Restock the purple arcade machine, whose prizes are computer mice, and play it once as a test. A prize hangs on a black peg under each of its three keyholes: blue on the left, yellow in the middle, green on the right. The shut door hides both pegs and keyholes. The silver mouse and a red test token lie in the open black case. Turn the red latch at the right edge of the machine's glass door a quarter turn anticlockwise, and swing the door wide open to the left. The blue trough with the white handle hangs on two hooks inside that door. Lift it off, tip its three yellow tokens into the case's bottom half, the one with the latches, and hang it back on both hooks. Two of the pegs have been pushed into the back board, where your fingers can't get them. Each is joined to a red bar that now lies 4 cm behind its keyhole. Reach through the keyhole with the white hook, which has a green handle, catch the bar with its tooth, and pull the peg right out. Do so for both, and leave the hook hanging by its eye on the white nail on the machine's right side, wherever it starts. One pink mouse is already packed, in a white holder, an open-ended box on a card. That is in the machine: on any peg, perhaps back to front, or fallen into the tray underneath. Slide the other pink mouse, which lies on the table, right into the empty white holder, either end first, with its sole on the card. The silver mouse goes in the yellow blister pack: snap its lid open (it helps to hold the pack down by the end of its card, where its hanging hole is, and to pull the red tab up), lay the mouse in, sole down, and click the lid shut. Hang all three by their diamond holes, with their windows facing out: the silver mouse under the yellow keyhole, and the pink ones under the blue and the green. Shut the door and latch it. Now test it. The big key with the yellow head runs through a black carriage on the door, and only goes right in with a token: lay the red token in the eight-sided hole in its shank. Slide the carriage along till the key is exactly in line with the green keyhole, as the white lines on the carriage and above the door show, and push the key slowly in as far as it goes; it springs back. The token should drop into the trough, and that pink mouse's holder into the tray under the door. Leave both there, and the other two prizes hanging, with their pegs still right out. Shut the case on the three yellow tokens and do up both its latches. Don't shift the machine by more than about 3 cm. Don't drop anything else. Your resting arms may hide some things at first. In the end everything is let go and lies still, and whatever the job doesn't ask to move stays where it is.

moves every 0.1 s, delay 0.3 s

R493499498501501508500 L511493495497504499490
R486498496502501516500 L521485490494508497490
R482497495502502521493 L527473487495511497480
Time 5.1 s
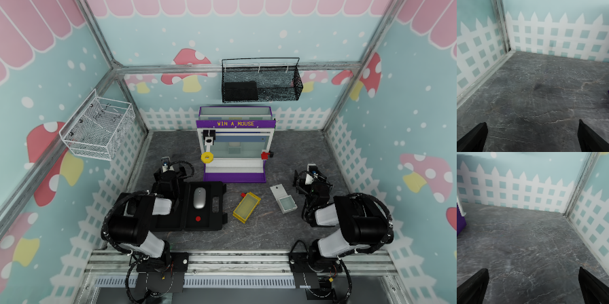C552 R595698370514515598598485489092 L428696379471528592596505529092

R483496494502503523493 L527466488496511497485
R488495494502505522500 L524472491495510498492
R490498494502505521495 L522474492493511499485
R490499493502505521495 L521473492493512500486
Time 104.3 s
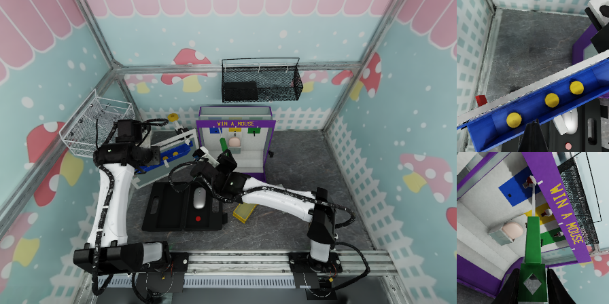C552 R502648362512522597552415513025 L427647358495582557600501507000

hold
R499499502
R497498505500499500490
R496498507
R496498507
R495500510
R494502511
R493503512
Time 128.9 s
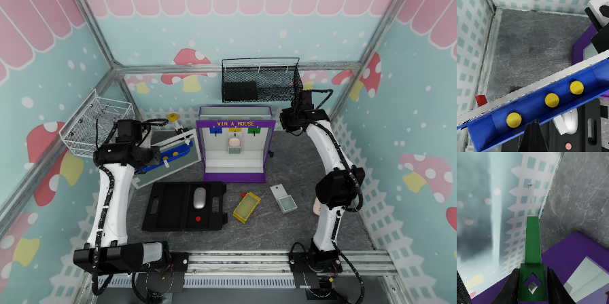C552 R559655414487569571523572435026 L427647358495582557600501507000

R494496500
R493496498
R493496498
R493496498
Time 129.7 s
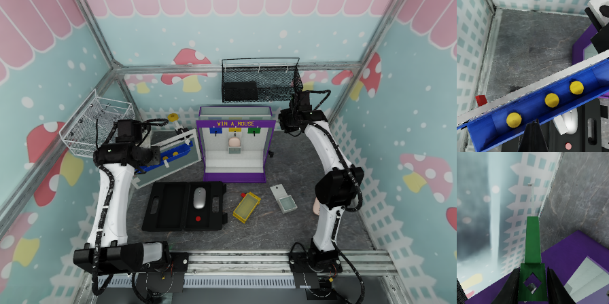C552 R558656415487568572524572435026 L427647358495582557600501507000

R495496497
R495497497
R495497497
R496498497
R505495500
R512495502501504499490
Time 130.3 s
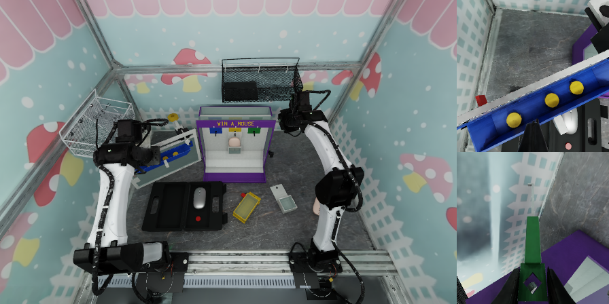C552 R556656414485568571525573436026 L427647358495582557600501507000

R512495502501504499490
R509495501501503499490
R508495501501503499490
R508495501501503499490
R506495501
R504495501
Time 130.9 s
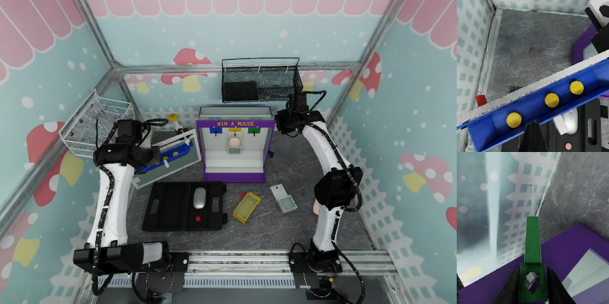C552 R554656413482569570526572436026 L427647358495582557600501507000

R501496501
R500496501
R500497501
R499498501
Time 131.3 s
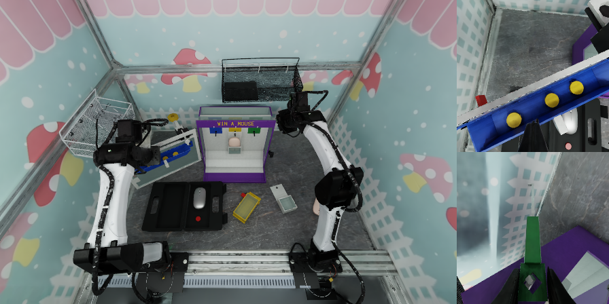C552 R555656413484569571525572436026 L427647358495582557600501507000

R499499501
R498499501
R495499504501498504490 L514495501507500500514
R492499507501497508490 L528490503513499500510
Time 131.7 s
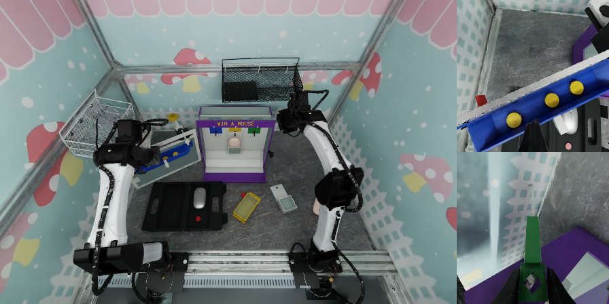C552 R556656413485569571525572436026 L427647358495582557600501507000

R492499507501497508490 L526489502514499500508
R492496506502497511490 L526485503517497499514
R490494505503497513490 L526487506518495498515
R488492504504496515490 L533490506519495498509
R485498503503496513490 L536492510520494497518
